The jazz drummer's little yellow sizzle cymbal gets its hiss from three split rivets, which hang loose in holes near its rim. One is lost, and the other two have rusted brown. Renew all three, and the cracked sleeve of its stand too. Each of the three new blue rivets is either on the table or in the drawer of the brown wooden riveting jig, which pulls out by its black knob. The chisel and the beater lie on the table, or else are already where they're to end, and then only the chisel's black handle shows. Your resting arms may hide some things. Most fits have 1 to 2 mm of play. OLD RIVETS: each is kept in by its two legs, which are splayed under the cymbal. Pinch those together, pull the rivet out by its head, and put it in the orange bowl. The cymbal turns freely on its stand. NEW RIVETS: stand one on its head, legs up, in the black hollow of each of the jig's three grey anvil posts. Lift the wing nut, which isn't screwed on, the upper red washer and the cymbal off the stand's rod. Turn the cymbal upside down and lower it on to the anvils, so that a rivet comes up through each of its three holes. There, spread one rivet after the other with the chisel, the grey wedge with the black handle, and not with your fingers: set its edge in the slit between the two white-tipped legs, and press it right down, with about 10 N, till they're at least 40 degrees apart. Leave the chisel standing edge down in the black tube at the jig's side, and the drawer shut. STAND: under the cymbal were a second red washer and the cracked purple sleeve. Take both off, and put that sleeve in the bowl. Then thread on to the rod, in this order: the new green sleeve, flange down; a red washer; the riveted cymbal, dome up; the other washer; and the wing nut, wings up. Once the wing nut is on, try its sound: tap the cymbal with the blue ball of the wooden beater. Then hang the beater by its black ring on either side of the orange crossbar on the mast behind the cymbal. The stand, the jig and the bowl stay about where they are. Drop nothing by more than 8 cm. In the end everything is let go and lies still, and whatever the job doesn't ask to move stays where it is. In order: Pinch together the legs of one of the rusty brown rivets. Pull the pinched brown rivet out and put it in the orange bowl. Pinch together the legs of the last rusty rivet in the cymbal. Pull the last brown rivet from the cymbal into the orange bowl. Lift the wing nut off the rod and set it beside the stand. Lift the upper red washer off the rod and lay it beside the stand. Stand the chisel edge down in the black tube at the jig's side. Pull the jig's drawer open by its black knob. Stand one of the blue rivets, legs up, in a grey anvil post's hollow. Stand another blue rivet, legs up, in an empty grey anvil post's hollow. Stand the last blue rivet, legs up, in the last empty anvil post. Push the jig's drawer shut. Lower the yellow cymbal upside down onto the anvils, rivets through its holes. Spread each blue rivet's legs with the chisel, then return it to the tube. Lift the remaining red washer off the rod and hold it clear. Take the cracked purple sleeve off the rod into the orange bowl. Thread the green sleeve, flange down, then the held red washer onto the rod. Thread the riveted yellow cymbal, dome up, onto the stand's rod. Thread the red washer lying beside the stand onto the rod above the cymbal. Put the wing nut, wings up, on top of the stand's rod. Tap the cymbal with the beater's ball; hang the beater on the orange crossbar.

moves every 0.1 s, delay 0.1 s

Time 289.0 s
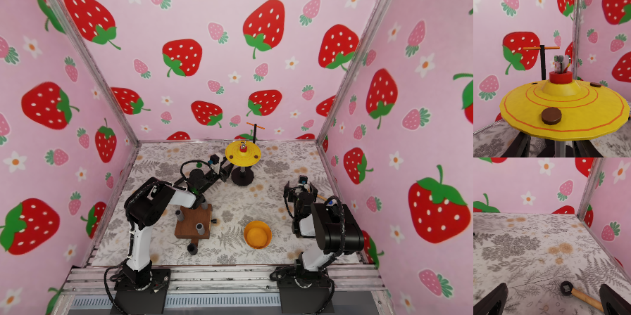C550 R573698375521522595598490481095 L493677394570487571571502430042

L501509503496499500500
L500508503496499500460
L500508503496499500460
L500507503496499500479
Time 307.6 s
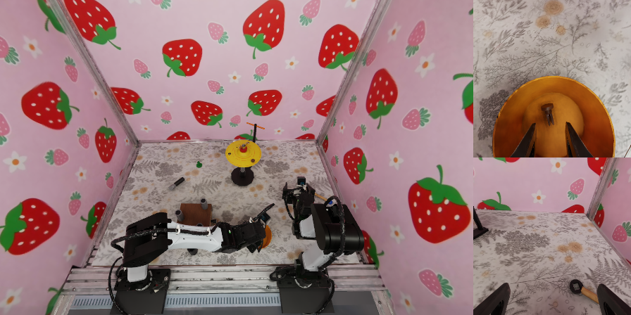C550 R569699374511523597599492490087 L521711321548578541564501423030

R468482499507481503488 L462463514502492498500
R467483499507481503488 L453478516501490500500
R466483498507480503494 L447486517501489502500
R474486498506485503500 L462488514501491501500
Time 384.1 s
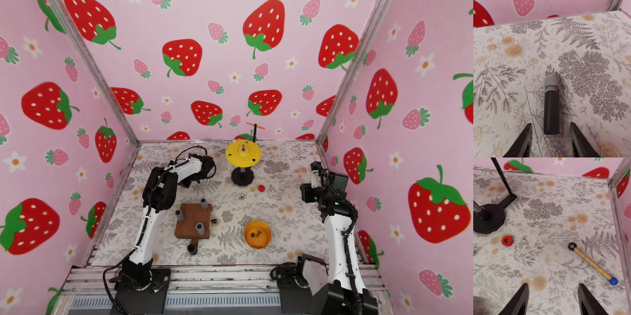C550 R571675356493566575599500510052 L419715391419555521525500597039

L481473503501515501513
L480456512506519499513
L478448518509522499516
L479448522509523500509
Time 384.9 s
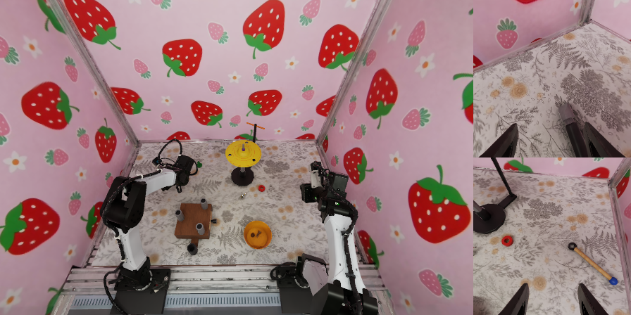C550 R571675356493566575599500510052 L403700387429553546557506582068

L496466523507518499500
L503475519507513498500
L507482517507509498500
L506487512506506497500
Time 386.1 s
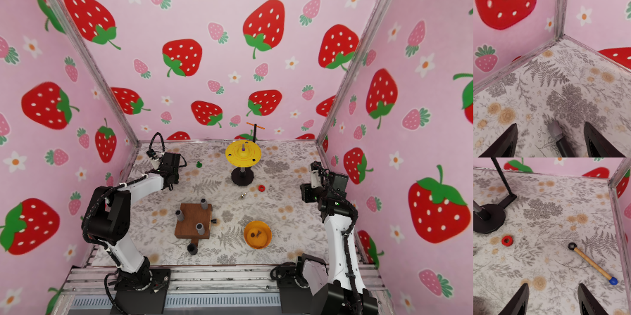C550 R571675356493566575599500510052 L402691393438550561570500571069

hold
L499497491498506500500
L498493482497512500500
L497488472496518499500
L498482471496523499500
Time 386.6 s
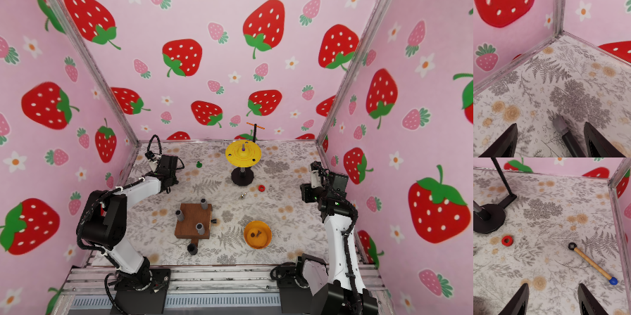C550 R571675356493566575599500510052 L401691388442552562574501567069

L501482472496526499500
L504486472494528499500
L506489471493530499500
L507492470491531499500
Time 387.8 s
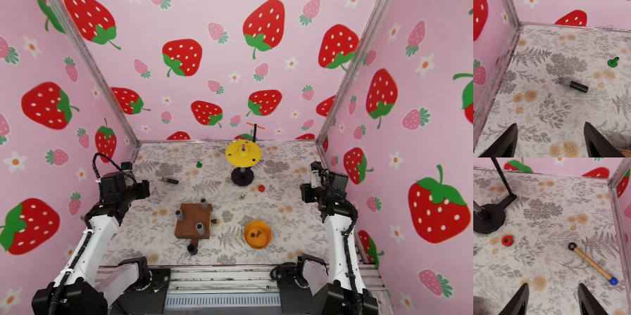C550 R571675356493566575599500510052 L396677361489562577599502513069

L510497490496514498500
L508493492498512498500
L507490493499511499500
L507489493500511499500
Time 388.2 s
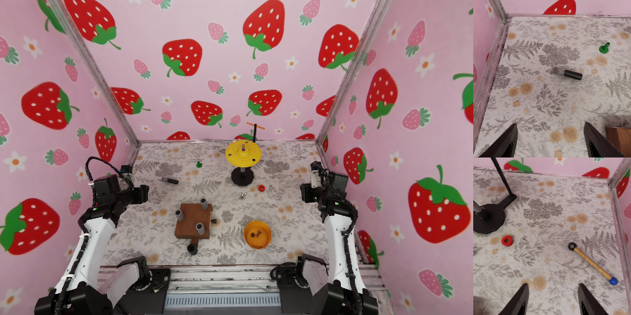C550 R571675356493566575599500510052 L397679357497566575600501503069

L506489493499511499500
L506491495500509499500
L507492498500507499500
L508494500500506499500
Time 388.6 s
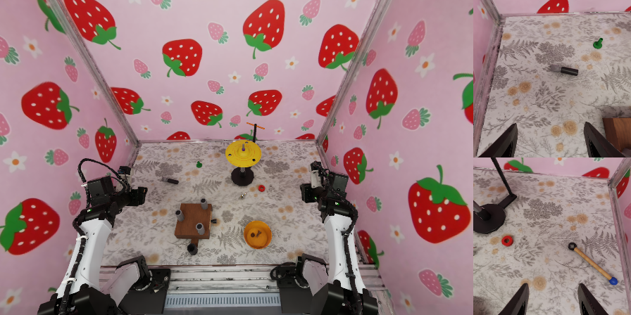C550 R571675356493566575599500510052 L397677354503567574600501496069

L506494501501504499500
L505493502501503499500
L504492503501503499500
L503493503
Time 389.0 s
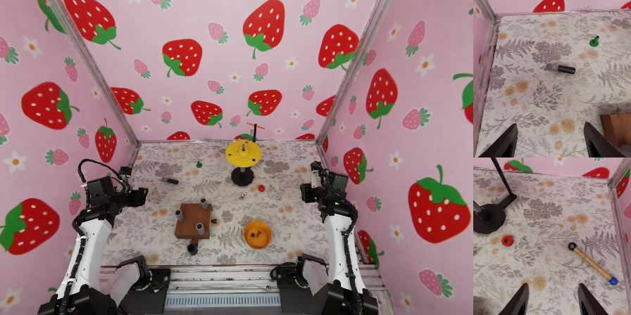C550 R571675356493566575599500510052 L398677354505567574600501493069

L502496502
L501501501
L501503500
L500502500
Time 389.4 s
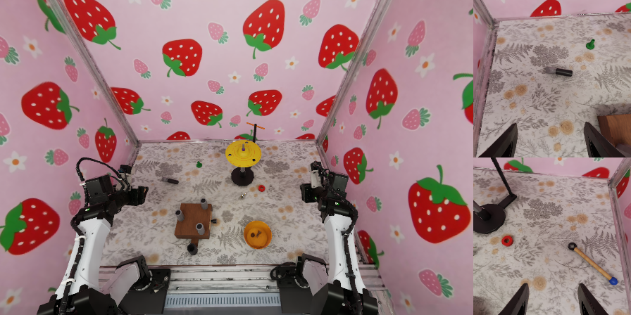C550 R571675356493566575599500510052 L399675354506567574600500491069

hold
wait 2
L503505506501494500500
L506511512501488500500
L508518518502480501500
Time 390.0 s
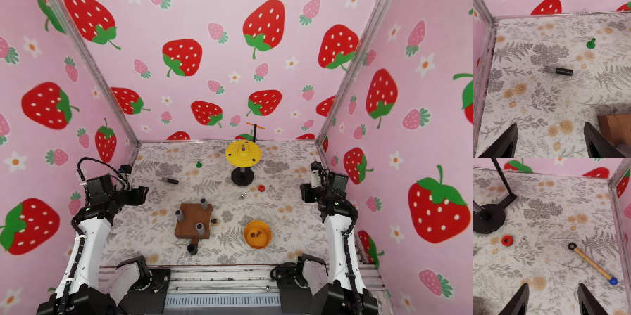C550 R571675356493566575599500510052 L400676355506567574600500492069

L504525521502473500500
L498526524503468501495
L494522526505464501495
L493519526507463501493
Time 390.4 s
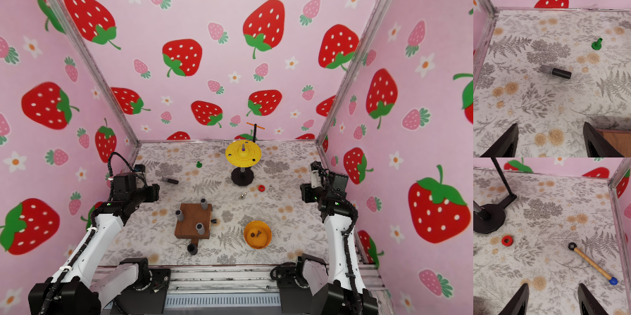C550 R571675356493566575599500510052 L407685362492569572600502510064

L493518525509462501495
L493518523509463502494
L494516523510463502500
L495510524511463502494
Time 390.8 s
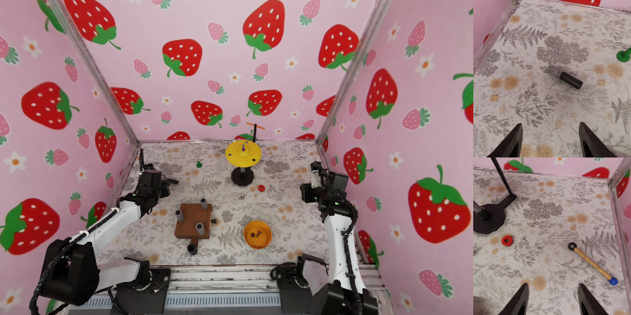C550 R571675356493566575599500510052 L410695368470569566593506536057

L497505526512464502495
L497506524512464502494
L498511520510465503500
L497517514507466504494
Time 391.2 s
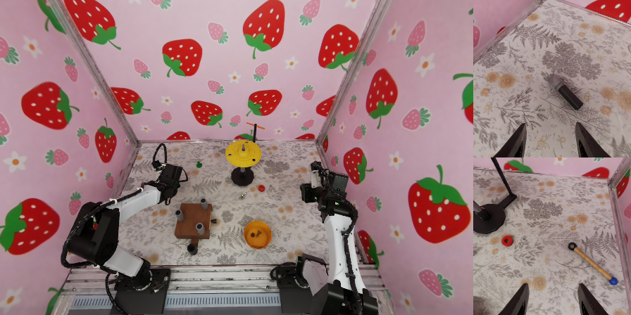C550 R571675356493566575599500510052 L413699378454565560581503559050

L497519510505467505500
L497519508504467506494
L496518505503468507500
L493513497502476507500
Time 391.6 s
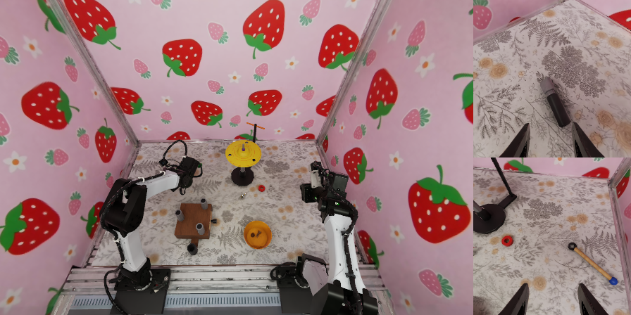C550 R571675356493566575599500510052 L417705387439563548561499579043

L491511492500479508500
L491509490499481509500
L494509496499482509500
L494509493498486509500
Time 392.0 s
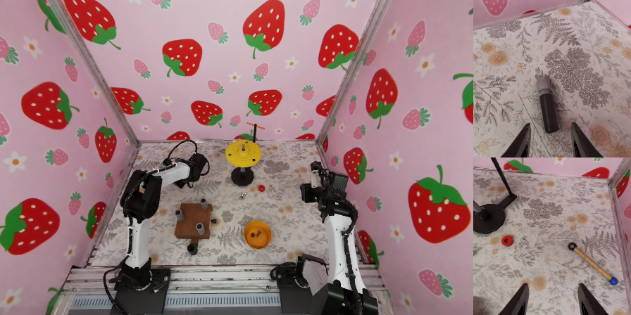C550 R571675356493566575599500510052 L419709392431562537543495590042

L492508488496488509500
L492505488496490509500
L493504491497491509500
L493505491496491509500
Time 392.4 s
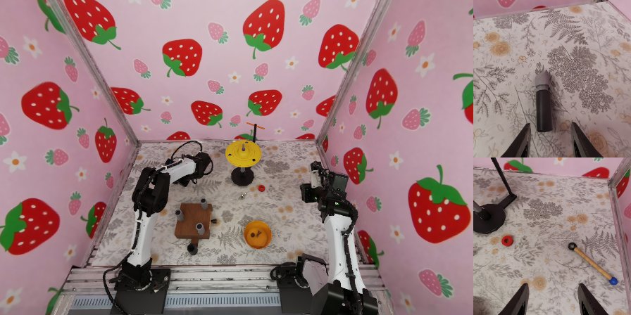C550 R571675356493566575599500510052 L420712393427562528531494595042

L493506491496492510500
L493505491495493510500
L492503488494496510500
L492501487494498509500
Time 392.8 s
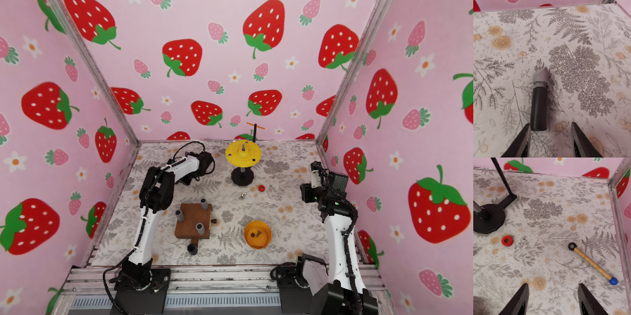C550 R571675356493566575599500510052 L420714395425562523524493597042

L491499486494499509500
L492499488495500509500
L493499489495500509500
L493499490495500508500
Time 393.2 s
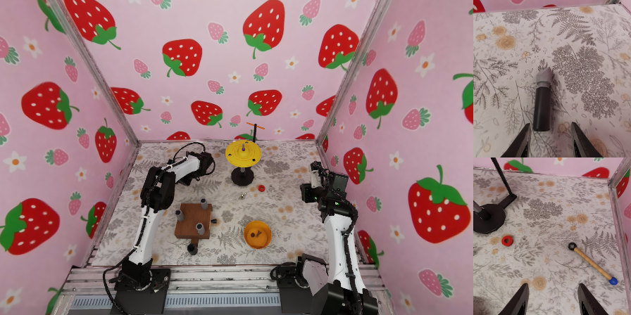C550 R571675356493566575599500510052 L420714394424561522523495597042

L494500491496500507500
L495501494497500506500
L496500496498500504500
L498500498
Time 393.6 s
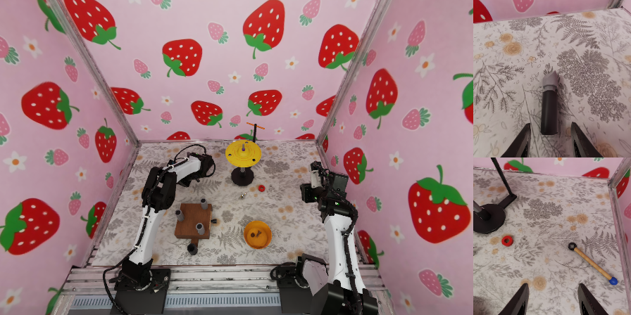C550 R571675356493566575599500510052 L418714392420557520523499597042

hold
hold
hold
hold
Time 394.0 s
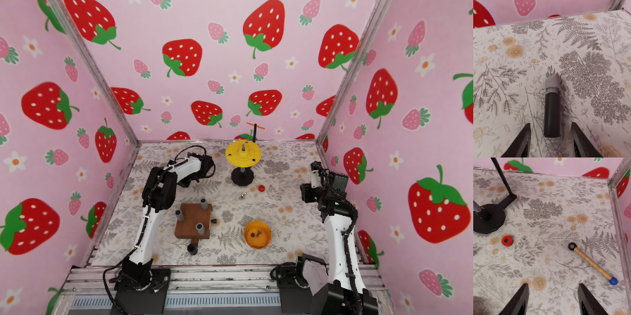C550 R571675356493566575599500510052 L418714391420556519523500597042

L497508503501501499500
L494514506
L492518507
L492517508502501498500
L491515507
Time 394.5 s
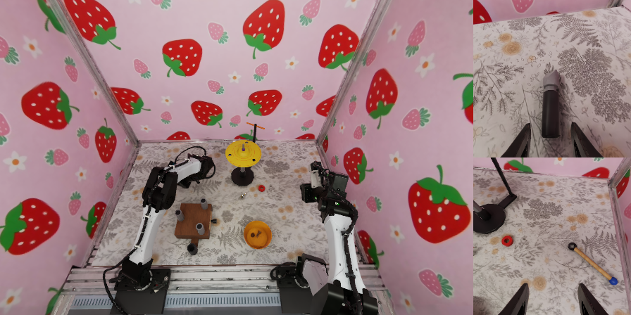C550 R571675356493566575599500510052 L418717392420557521524499597042

L491513505
L493510504500500500500
L493510502
L492511501
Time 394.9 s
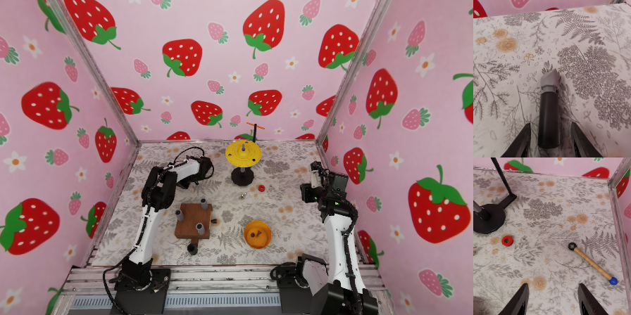C550 R571675356493566575599500510052 L416720393420557521524499597042

L491511501
L492508501
L493506501
L495504502
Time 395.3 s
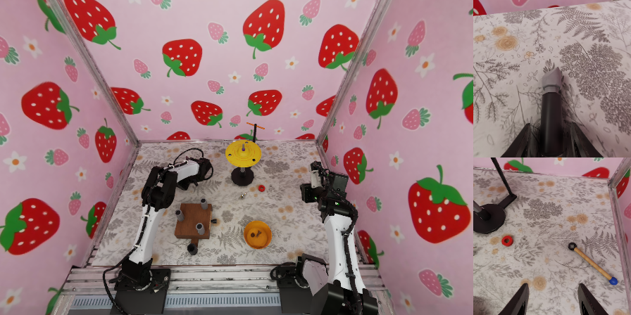C550 R571675356493566575599500510052 L415722393420557520524499597042

L495504501
L496503501499500500495
L496503501499500500495
L496502501499500500494
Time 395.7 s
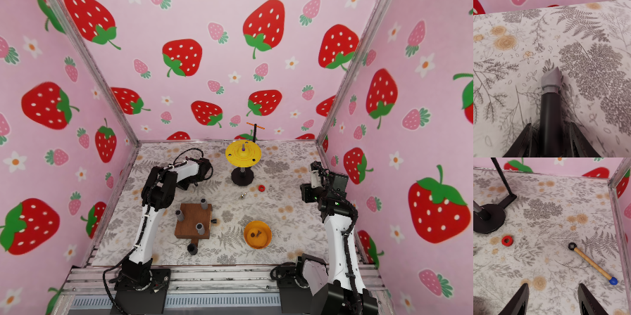C550 R571675356493566575599500510052 L415722393420557520524499597038

L497502501499500500494
L499502500499500500494
L500501499500500500494
L501501499500500500494
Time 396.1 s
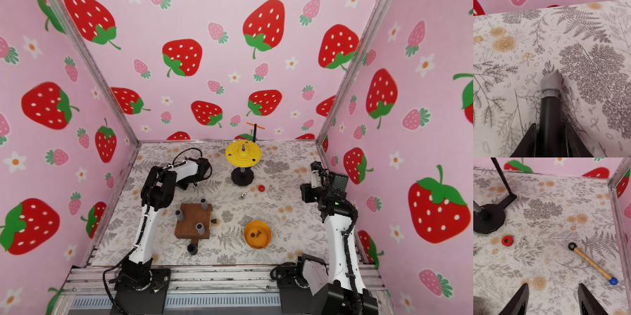C550 R571675356493566575599500510052 L414723393420557520524500597029

L501500500500500500494
L501499501500500500494
L501499501500500500494
L501499501500500500494
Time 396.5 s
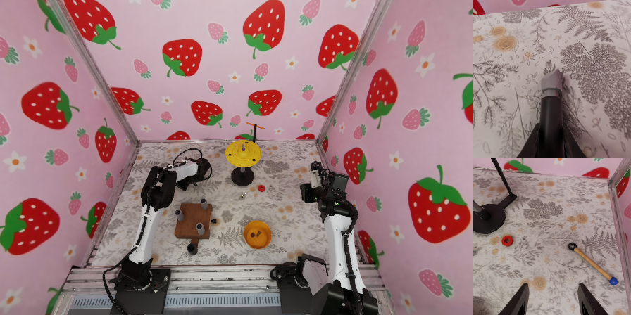C550 R571675356493566575599500510052 L414723393420557520524500597022

L501499501500500500495
L501499501500500500495
L501499501501500500507
hold
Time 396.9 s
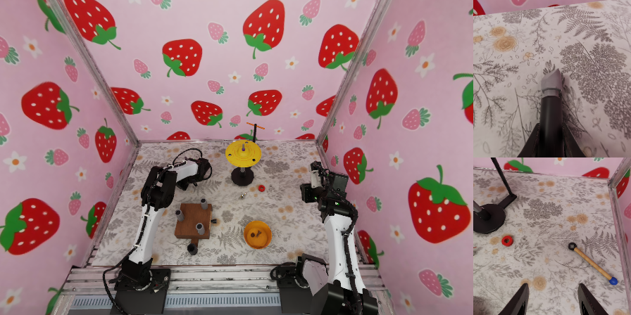C550 R571675356493566575599500510052 L414723393420557520524500597022

hold
hold
L500485499500500499490
L499471497
L494465485498501494490
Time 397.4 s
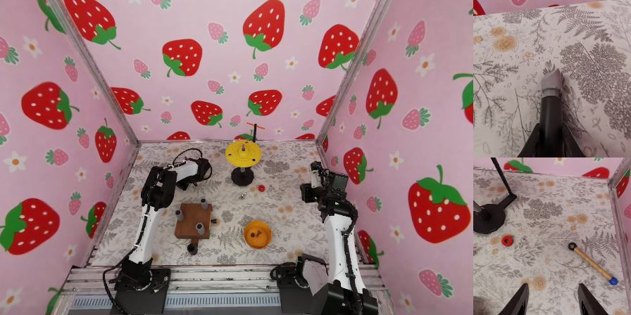C550 R571675356493566575599500510052 L413723392420557519524501597022

L490460474498501488490
L490463474498501486490
L491470473499501482490
L494481470497501479490
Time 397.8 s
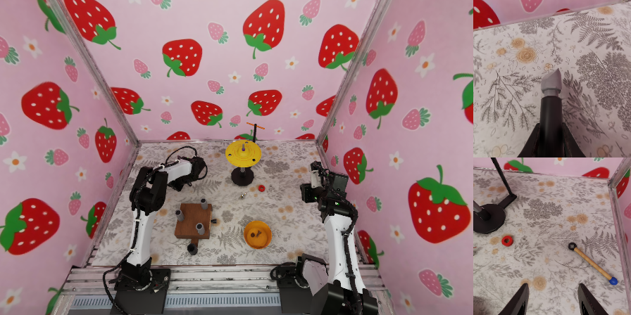C550 R571675356493566575599500510052 L410714385424562517525503597022

L497490467495502480490
L500488467496502478490
L503486466496503476490
L504487468496503478490
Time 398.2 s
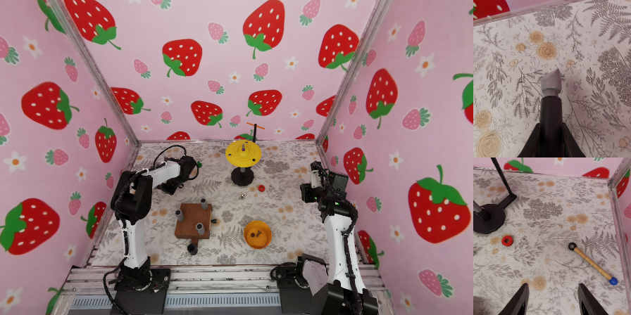C550 R571675356493566575599500510052 L407710373437576512526506596022

L507486466496503477490
L509487463495503476490
L509490465495503479490
L511488462494503478490
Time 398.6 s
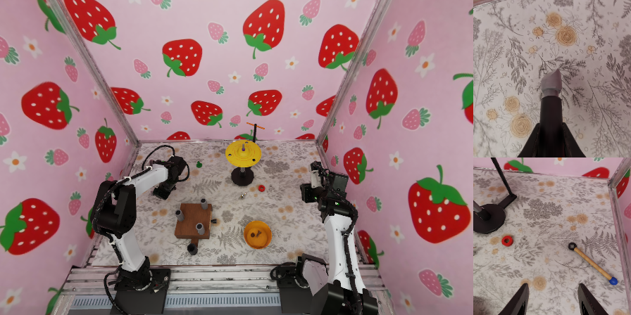C550 R571675356493566575599500510052 L408706364451586510528504596022

L515487459493503477490
L514490461493503479490
L517488459493503478490
L520488457493503477490
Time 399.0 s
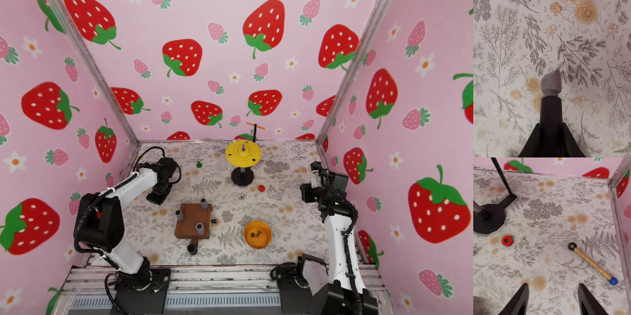C550 R571675356493566575599500510052 L410703354467594506530504595022

L519490460493503479490
L523488459493502478490
L526488458492502477490
L525489460492502479490
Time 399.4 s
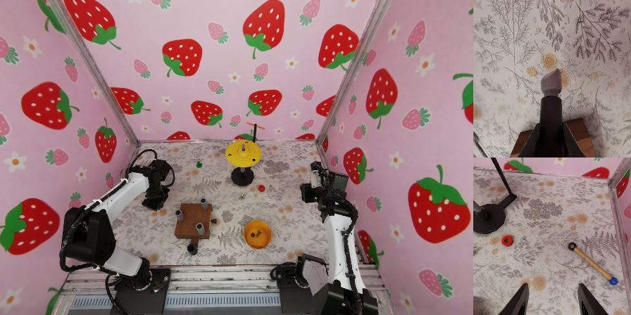C550 R571675356493566575599500510052 L415699343486599500533504594022

L528488459492502478490
L531487458492503477490
L531488459493503478490
L535487458493503477490
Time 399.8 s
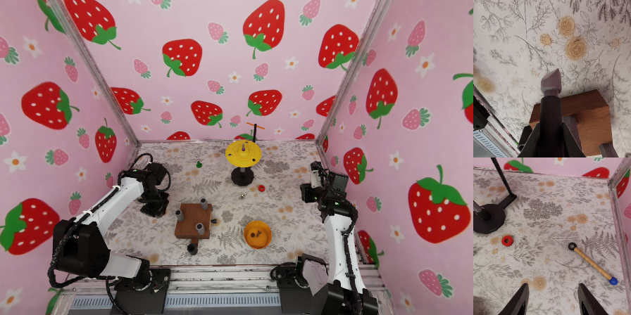C550 R571675356493566575599500510052 L422695333504600494535505593022

L538486458492502477490
L539487460492502477490
L540486460492501477490
L542486460492500477490
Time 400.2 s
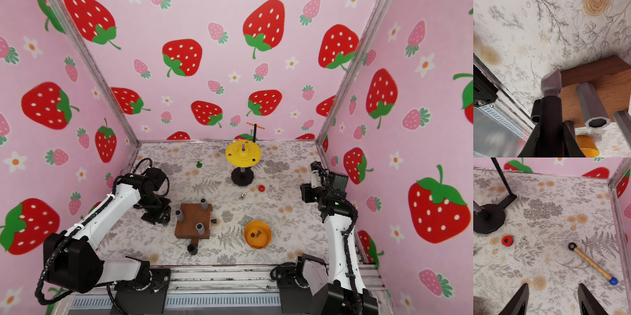C550 R571675356493566575599500510052 L430693325518598488539504592022

L543484460492499477490
L545485462491499477490
L544486466491498478490
L541488470491497479490
